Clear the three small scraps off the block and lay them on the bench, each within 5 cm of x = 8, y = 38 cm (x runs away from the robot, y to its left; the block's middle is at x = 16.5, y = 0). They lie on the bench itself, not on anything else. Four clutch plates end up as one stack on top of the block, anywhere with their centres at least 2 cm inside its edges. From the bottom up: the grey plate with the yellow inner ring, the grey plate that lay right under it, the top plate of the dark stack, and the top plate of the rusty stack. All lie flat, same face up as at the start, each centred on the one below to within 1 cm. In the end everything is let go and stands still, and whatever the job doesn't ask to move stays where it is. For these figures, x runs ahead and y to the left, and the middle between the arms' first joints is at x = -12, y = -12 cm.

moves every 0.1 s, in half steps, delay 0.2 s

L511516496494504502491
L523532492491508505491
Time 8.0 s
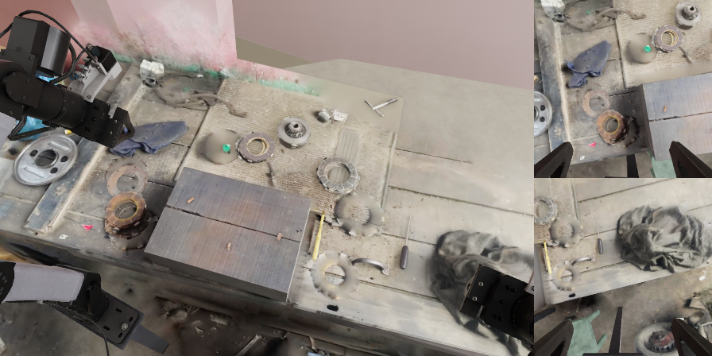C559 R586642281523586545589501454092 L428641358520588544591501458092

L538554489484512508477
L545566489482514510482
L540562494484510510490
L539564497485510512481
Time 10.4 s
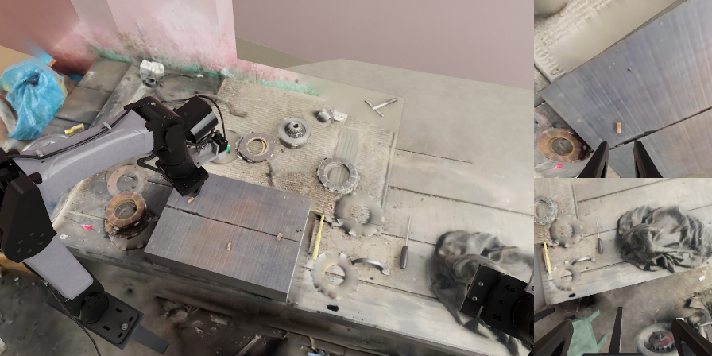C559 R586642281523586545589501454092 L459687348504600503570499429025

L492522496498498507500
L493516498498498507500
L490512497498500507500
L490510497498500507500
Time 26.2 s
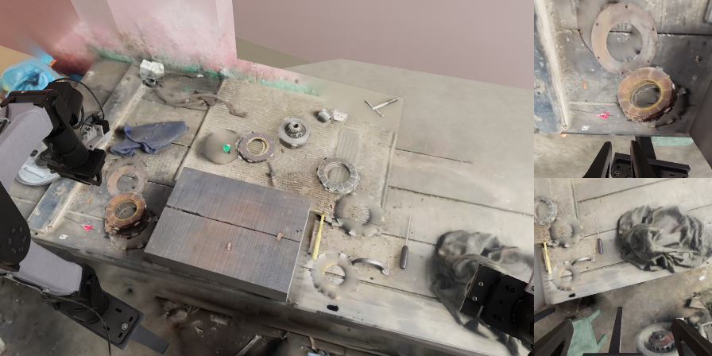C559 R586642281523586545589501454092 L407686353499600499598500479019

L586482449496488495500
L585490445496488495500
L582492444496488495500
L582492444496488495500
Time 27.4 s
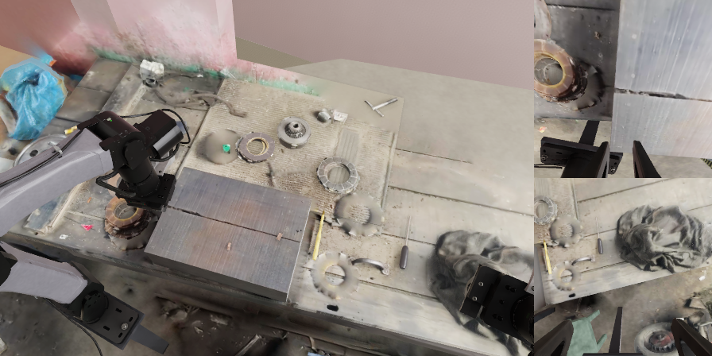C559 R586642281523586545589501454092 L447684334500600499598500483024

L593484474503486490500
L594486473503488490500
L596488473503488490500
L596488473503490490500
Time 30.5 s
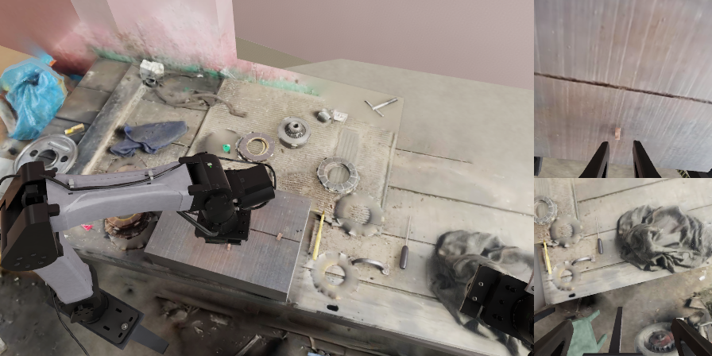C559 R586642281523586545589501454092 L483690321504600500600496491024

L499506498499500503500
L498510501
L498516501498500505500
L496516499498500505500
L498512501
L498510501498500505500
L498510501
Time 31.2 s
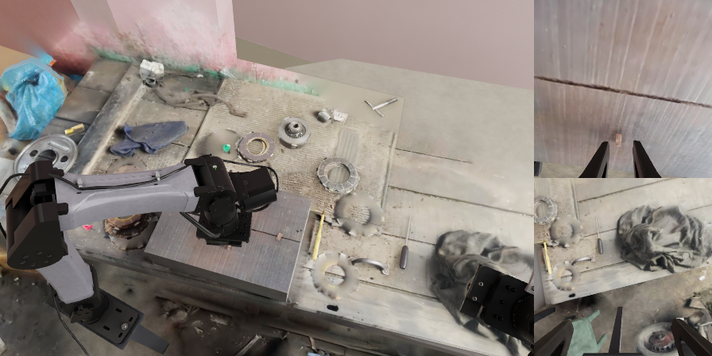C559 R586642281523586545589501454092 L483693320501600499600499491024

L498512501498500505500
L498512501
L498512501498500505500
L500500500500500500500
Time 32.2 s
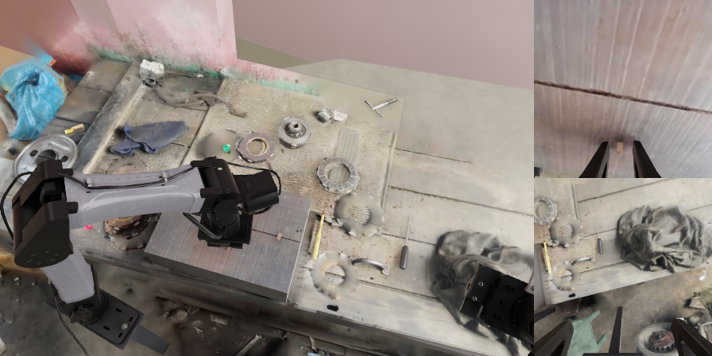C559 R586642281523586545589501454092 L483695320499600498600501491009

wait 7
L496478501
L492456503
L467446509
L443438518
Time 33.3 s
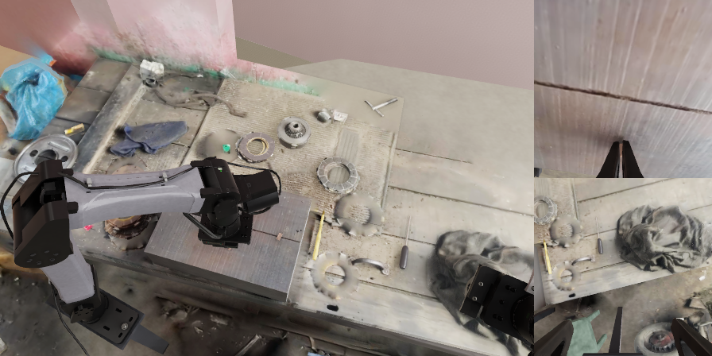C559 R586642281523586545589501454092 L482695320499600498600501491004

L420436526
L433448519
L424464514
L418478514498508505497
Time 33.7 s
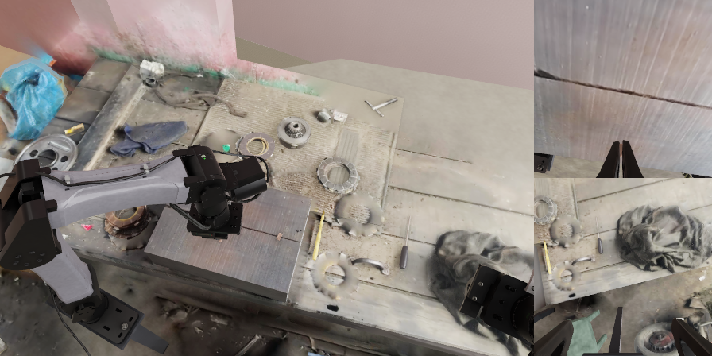C559 R586642281523586545589501454092 L475688324501600499600499494004

L402478522498506505497
L425474516499506503497
L429474514500508500497
L424480514500510500497
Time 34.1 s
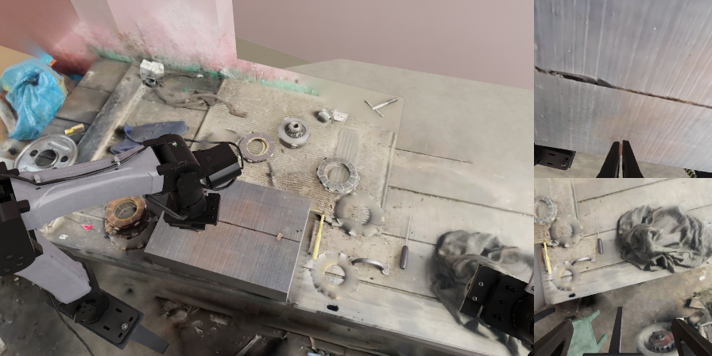C559 R586642281523586545589501454092 L464687328499600498600501494004

L405484518499506503497
L428480512500506500497
L432482511500510500497
L426484511500510500497
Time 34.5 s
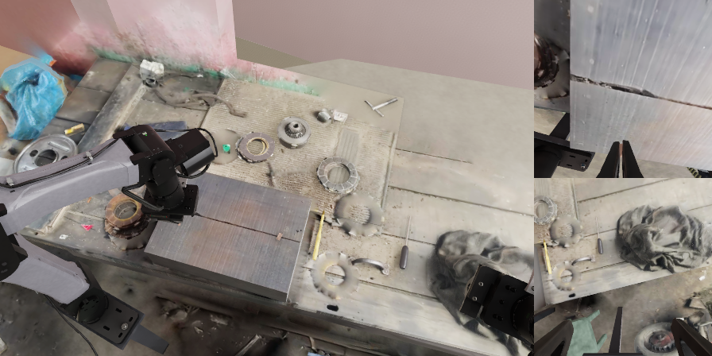C559 R586642281523586545589501454092 L453686332499600498600501495004

L407486518499508503497
L431484509500508500497
L433484509500512500497
L427486511500512500497
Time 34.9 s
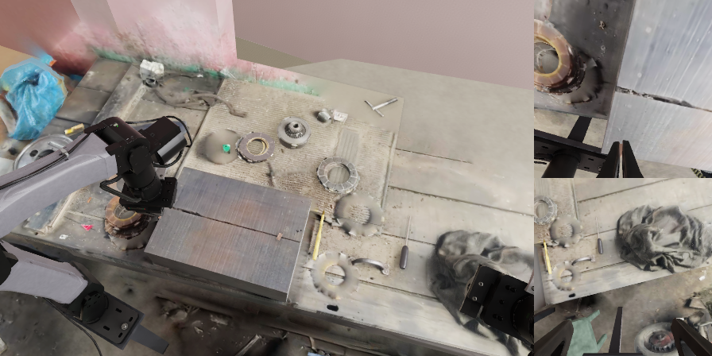C559 R586642281523586545589501454092 L442686336500600498600500496004

L409486517501510502497
L432484507501510502497
L436486505501514502497
L429486508499514503497
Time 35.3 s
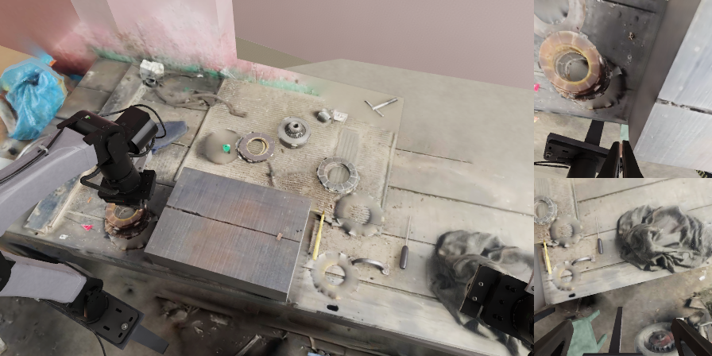C559 R586642281523586545589501454092 L430686340500600498600500496004

L410488515499510503497
L432486507501510502497
L437490507501514502497
L432494511501514502497
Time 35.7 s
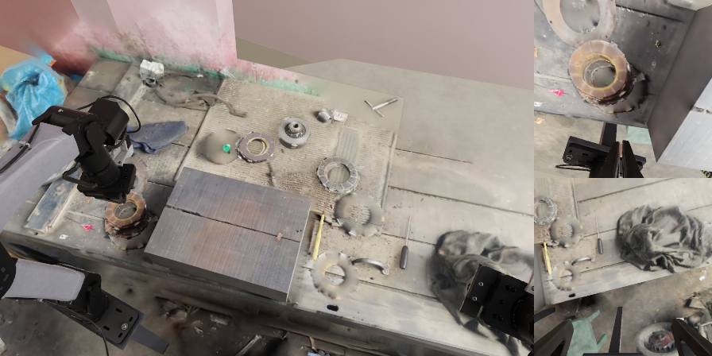C559 R586642281523586545589501454092 L419686343500600498600500496004

L414496520501510502497
L438496515501510502497
L442506522501514502497
L437510531504514501497
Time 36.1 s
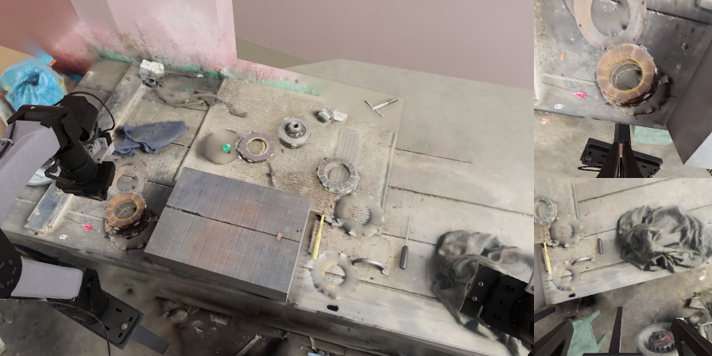C559 R586642281523586545589501454092 L408687344500600496600500495004

L420518537507510502497
L439510532507508502497
L450522532509512501497
L449536530507512502497
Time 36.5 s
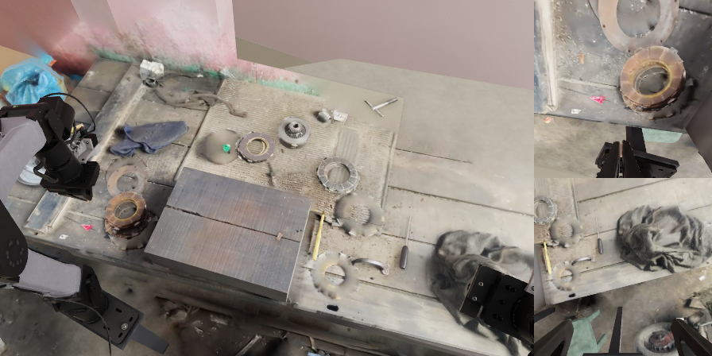C559 R586642281523586545589501454092 L399691347501600495600499494004

L437554531507508502497
L454540525505506502497
L464546525508508504497
L473548524510508503497
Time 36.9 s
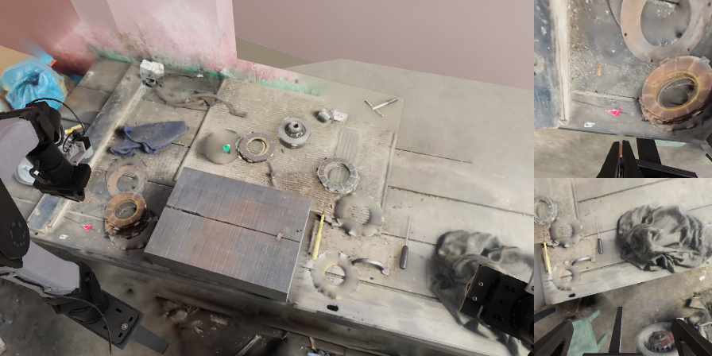C559 R586642281523586545589501454092 L391698349501600494600498492004

L472558518508506504497
L475542519506504504497
L480532522508504504497
L482526521508504504497
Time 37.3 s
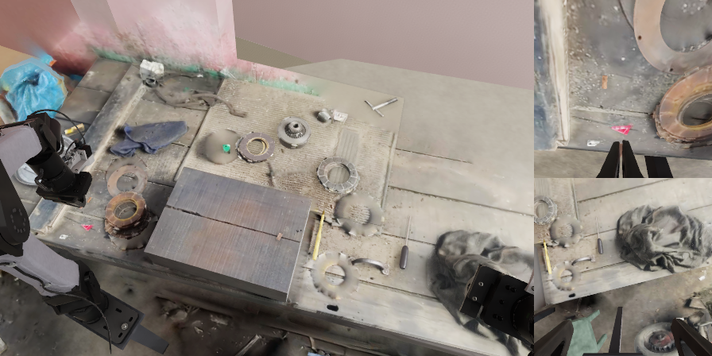C559 R586642281523586545589501454092 L389707349501600494599498490004

L484528514506502504497
L487526511
L487520511505502502497
L487512511505502502497
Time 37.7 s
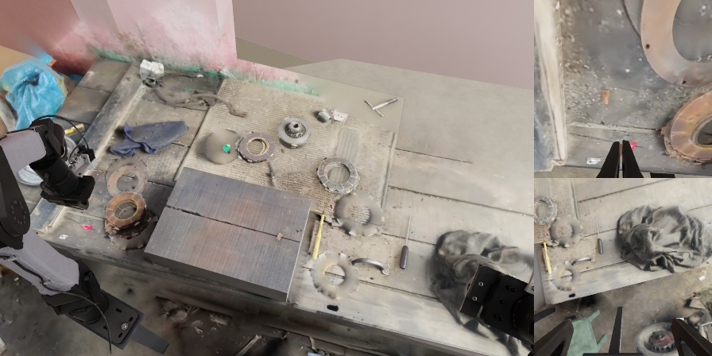C559 R586642281523586545589501454092 L389712351501600496599499489004

L487510511
L488512508
L489514506
L489514506
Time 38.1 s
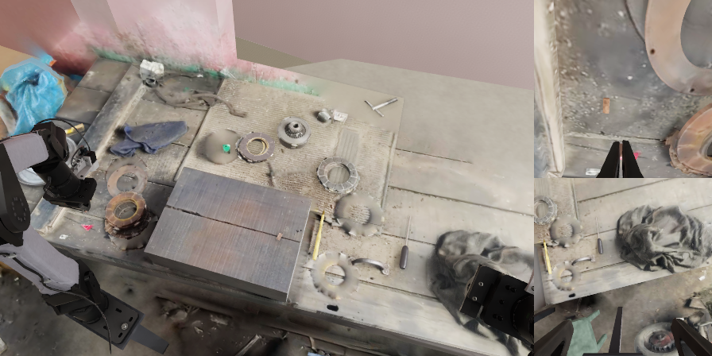C559 R586642281523586545589501454092 L388714351500600497599499489004

L489508506
L487504507
L489500506
L489498506
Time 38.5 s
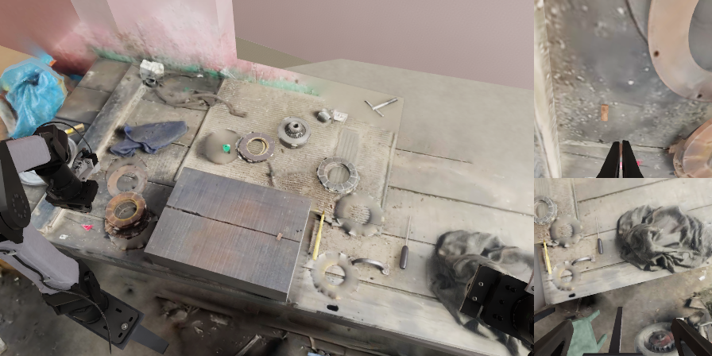C559 R586642281523586545589501454092 L388716351500600497599499489004

L491498503
L491498503
L491498503
L491498503
L491498503
L491498503
L491498503
L493498505
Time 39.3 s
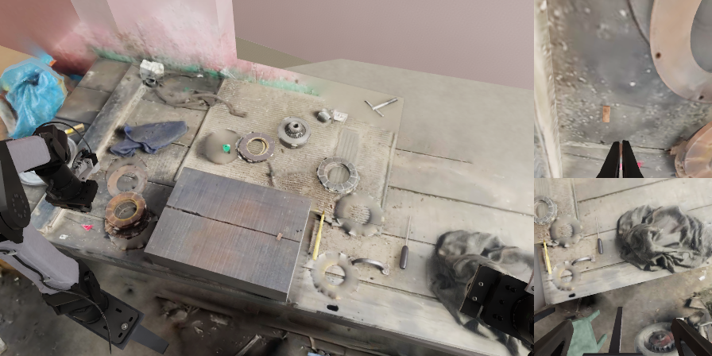C559 R586642281523586545589501454092 L388717351500600498599499489004

L496498506
L496498506
L496496506
L498496505
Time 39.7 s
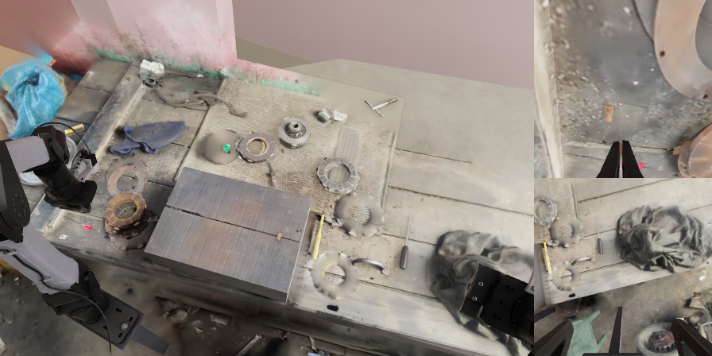C559 R586642281523586545589501454092 L387717351500600497599500488004

L498496505
L498496505
L498496505
L498496505
L498496505
L498496505
L498496505
L498496505
L498496505
L498496505501500502516
L498496505503500501516
L498496505503500501512
L499498504
L499498504
L499498504
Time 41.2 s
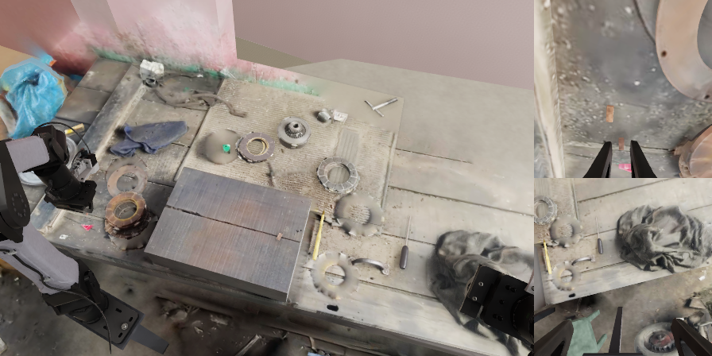C559 R586642281523586545589501454092 L387717351500600497599500488019

L499476504
L499454504
L507412502
L516378492502504499500
L540364480499506498500
L562368466494508496500
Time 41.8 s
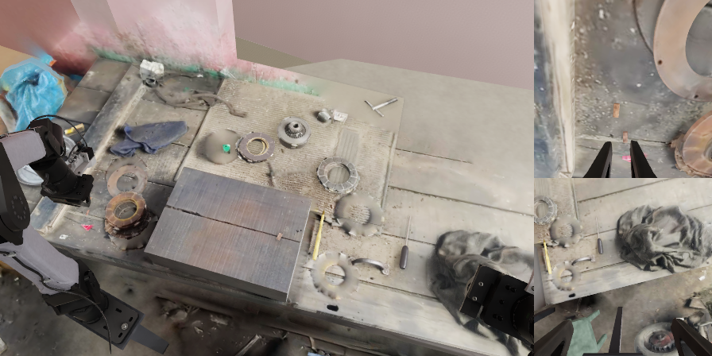C559 R586642281523586545589501454092 L386708355498600502599502488019

L593392451490510495500
L609410443487506494500
L609436441489504493500
L598452447492498494500
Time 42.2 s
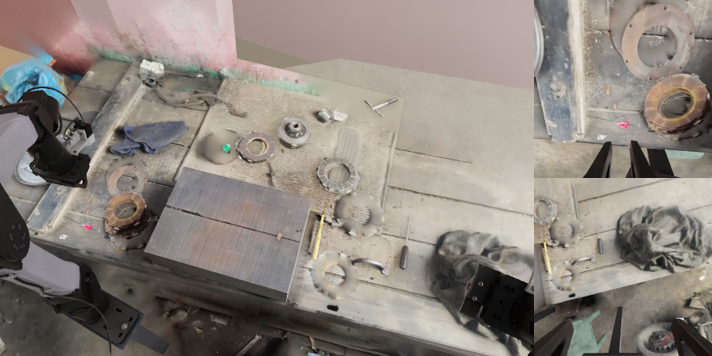C559 R586642281523586545589501454092 L397689354498600505598503479019

L587464451492494496500
L587474457494494496500
L587478463497494497500
L585482464499494496500
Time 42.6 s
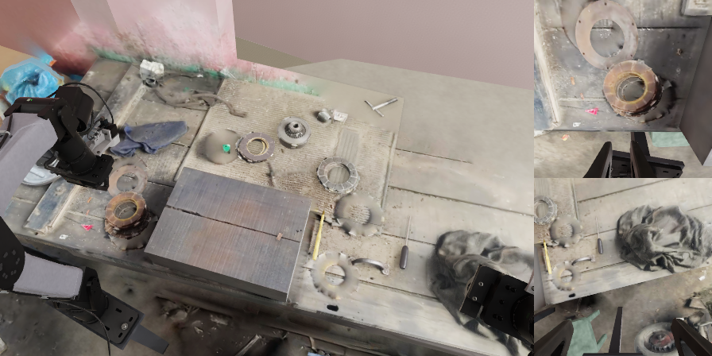C559 R586642281523586545589501454092 L413684349500600502597501474019

L586484466501494496500
L584486468501494497500
L582486469501494497500
L582486474501492497500
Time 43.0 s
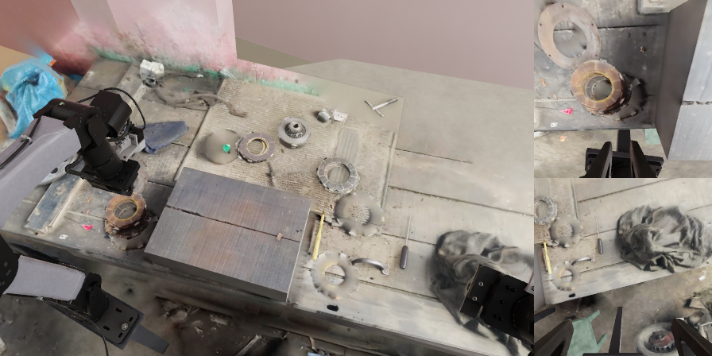C559 R586642281523586545589501454092 L427683345500600502595500470019

L583488475501492497500
L581494478501492497500
L581498478500494500500
L583498482502494499500
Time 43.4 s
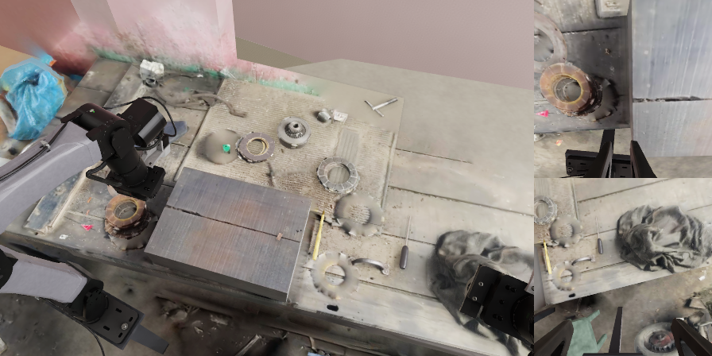C559 R586642281523586545589501454092 L441682340502600503594499467019

L585496487504494499500
L587496489506494498505
L588496491505496496505
L588496491505496496500
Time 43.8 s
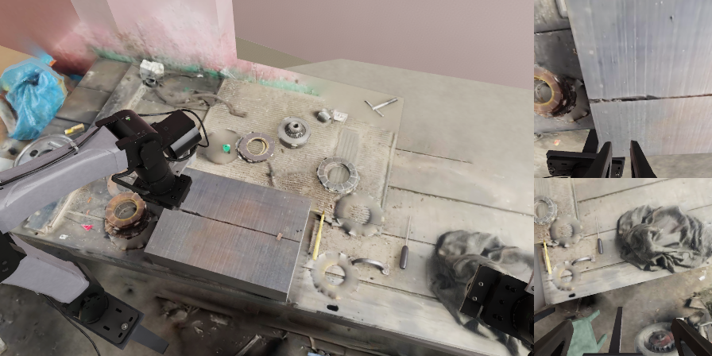C559 R586642281523586545589501454092 L455682336501600502594499465021

L590496490505496496500
L591498487506496498500
L589498488506498498500
L588498486506498498500
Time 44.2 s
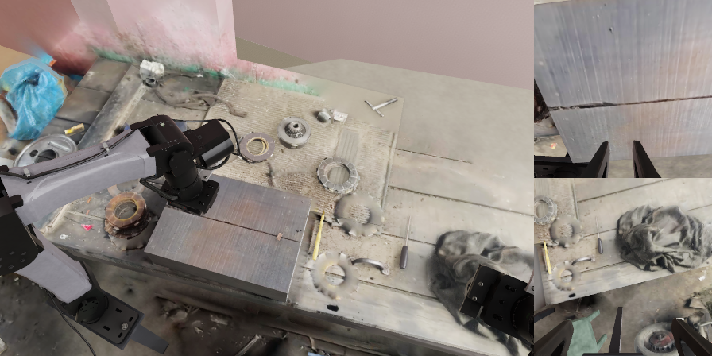C559 R586642281523586545589501454092 L469682334502600503593499462023

L586498487505498496500
L586500487
L586502485504500499500
L588504484504500499500
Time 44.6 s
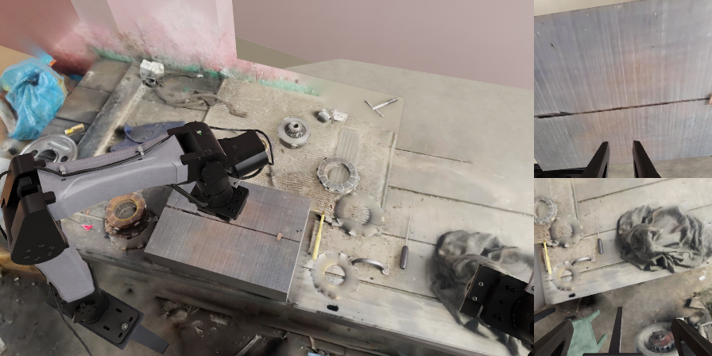C559 R586642281523586545589501454092 L483682331504600504592498460023

L583504482504500499500
L576506480504500501500
L567508481503500501500
L555510483
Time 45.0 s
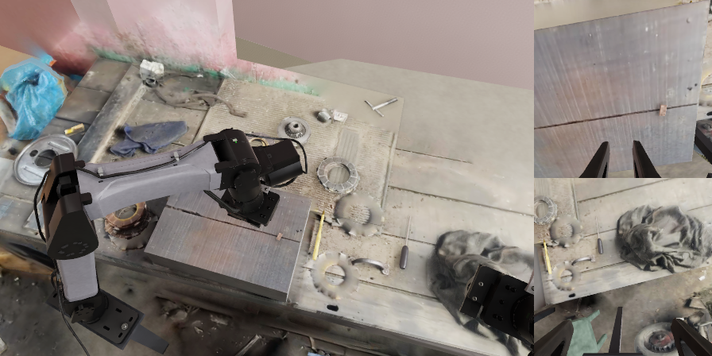C559 R586642281523586545589501454092 L499683329508599506590496457023

L535510486502498506500
L519518489501498508500
L509522488501498508500
L507526491499498509500
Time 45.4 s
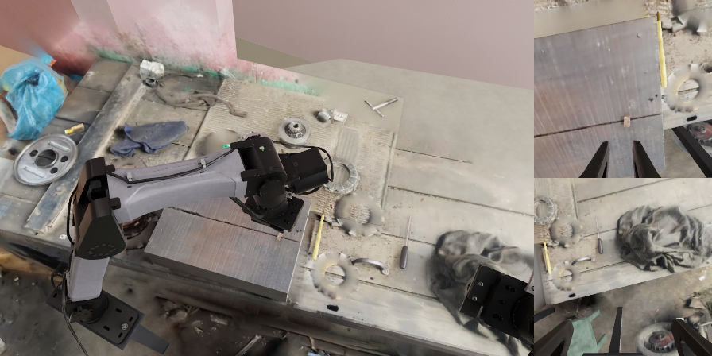C559 R586642281523586545589501454092 L508684327510599507590494456023

L507524491501498508500
L510520492500498506500
L506518492
L502518495
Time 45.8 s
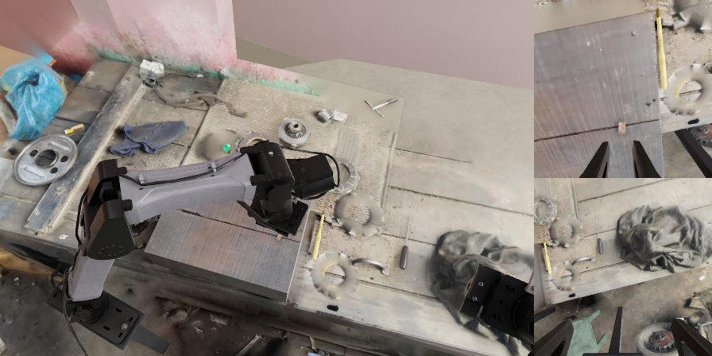C559 R586642281523586545589501454092 L509687326507600507590496456023

L501522496
L501526496
L498526494500498506500
L495524493500498506500
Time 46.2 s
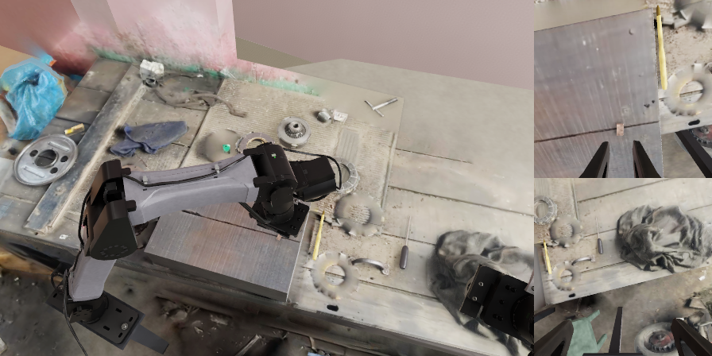C559 R586642281523586545589501454092 L510688326507600507590496456023

L495522493500498506500
L495522493500498506500
L495522493500498506500
L495522493500498506500
L495522493500498506500
L496520495
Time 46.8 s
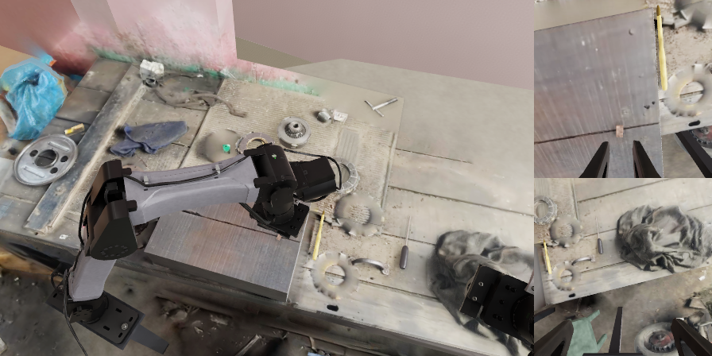C559 R586642281523586545589501454092 L510688326507600507590497456023

L497514497
L498506501
hold
hold
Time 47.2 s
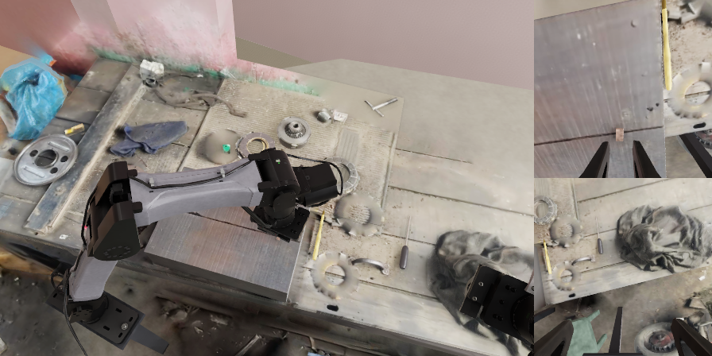C559 R586642281523586545589501454092 L509690325505600506590499457023

L498506501
L500512500499500503500
L498516501498500505500
L500518500
L501516502498500505500
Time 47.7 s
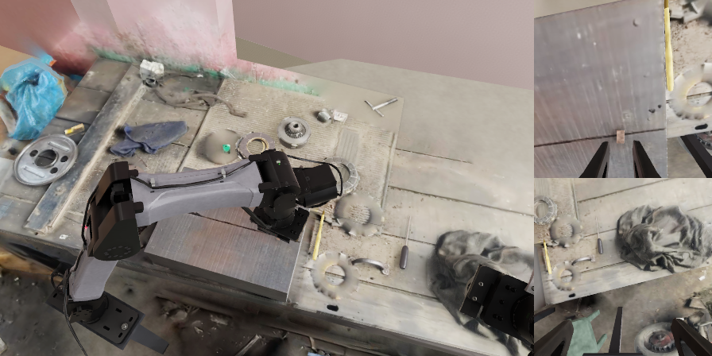C559 R586642281523586545589501454092 L509692325503600506590500457023

L501512502
L501512502499500503500
L501510502499500503500
L501514502498500505500
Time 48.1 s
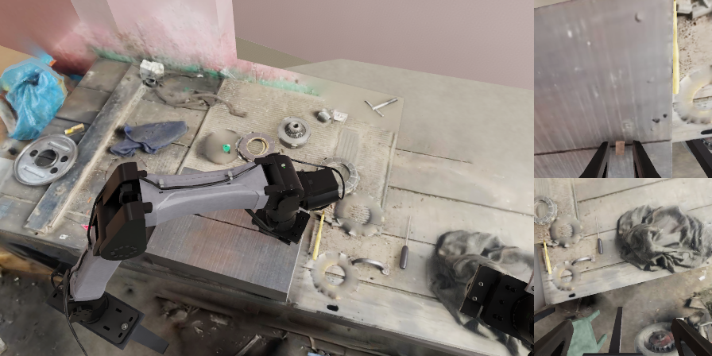C559 R586642281523586545589501454092 L509695325501600506590501457023

L500500500500500500500
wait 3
L500500500500500500477
L500500500500500500477
L498500501500500500492
L498500501500500500494
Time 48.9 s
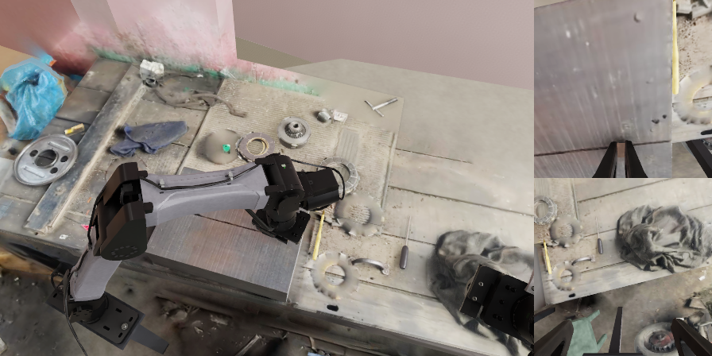C559 R586642281523586545589501454092 L510695325502600506590501457007

L498500501500500500494
L498500501500500500494
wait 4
L496480499
L492458501
L465448508
L439440515
L418434520500498500494
L404434527
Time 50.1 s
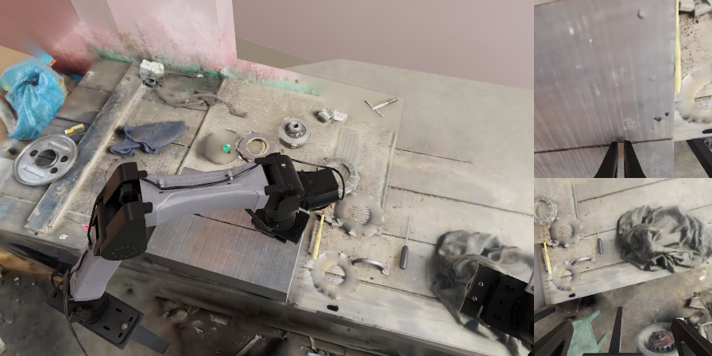C559 R586642281523586545589501454092 L507694325500600505590502457007

L404442527
L402456524501502496494
L409464523502502495494
L416466525502502493494
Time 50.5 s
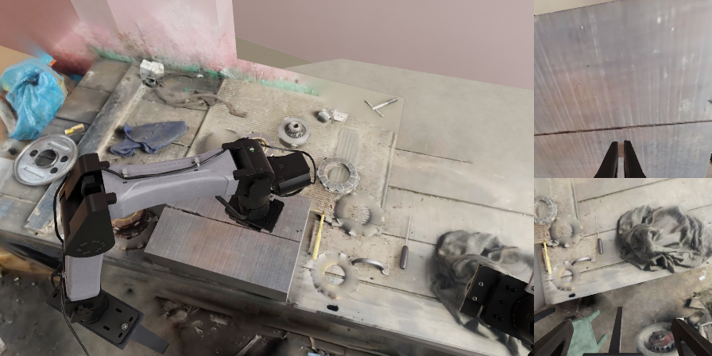C559 R586642281523586545589501454092 L491689330498600505591504460007

L421466530503502490494
L450470522503504490494
L450472520503504490494
L445474519503506490494
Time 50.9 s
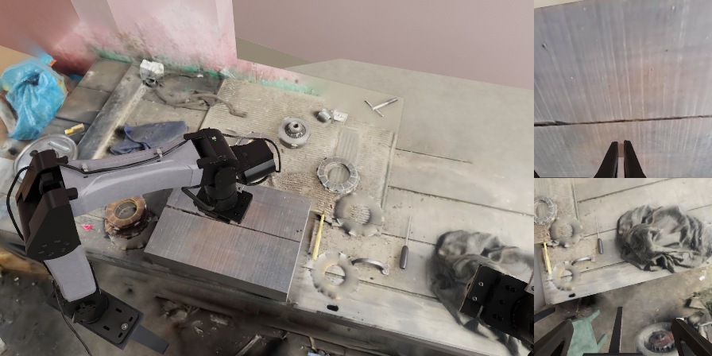C559 R586642281523586545589501454092 L477688333496600504593505462007

L424476525503504490494
L447472518505504490494
L449472518504504488494
L445476519503506490494
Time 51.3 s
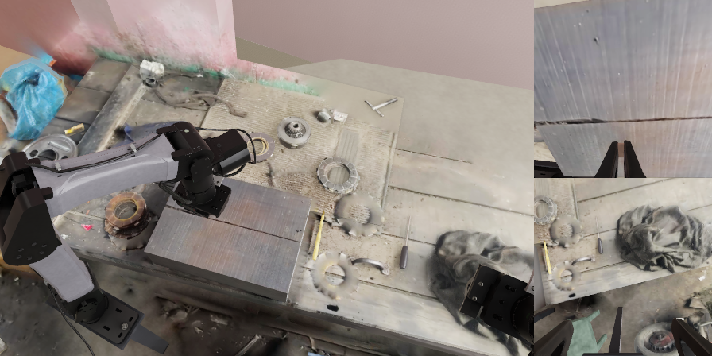C559 R586642281523586545589501454092 L466687337497600504593505464007

L425478522501504491494
L449476518503504490494
L451476513503506490494
L445478513501508491494
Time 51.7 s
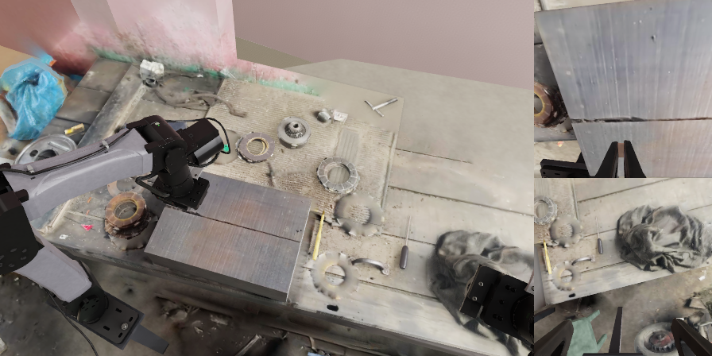C559 R586642281523586545589501454092 L455687340497600505594504466007

L426480519501506491494
L448478514503506490494
L451478511503508490494
L446480510501508491494
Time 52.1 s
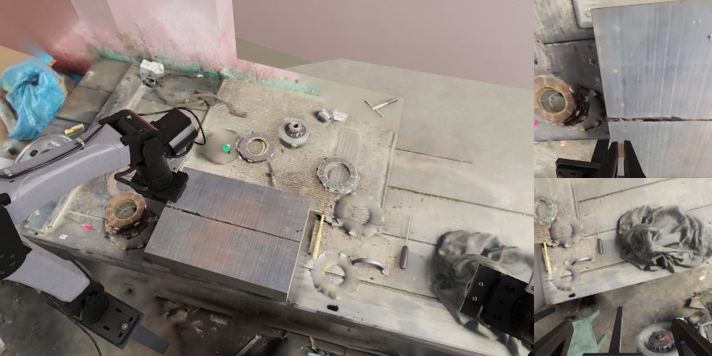C559 R586642281523586545589501454092 L444687344497600505594505467007

L428482517501506491494
L449482511501506491494
L452482508501510491494
L446482508501510491494
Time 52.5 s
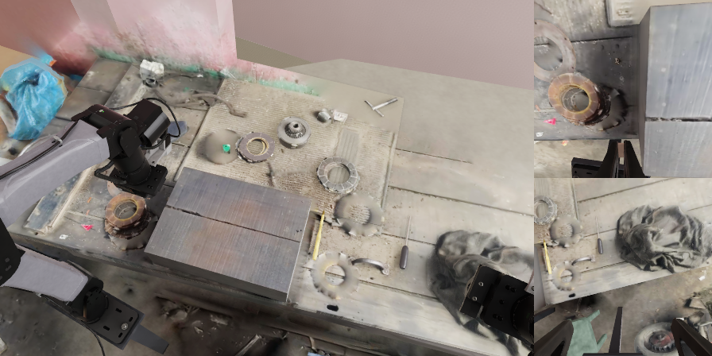C559 R586642281523586545589501454092 L433686347497600505595505469007

L428482512501506491494
L450480509503508490494
L454486508503512490494
L450490509503512490494
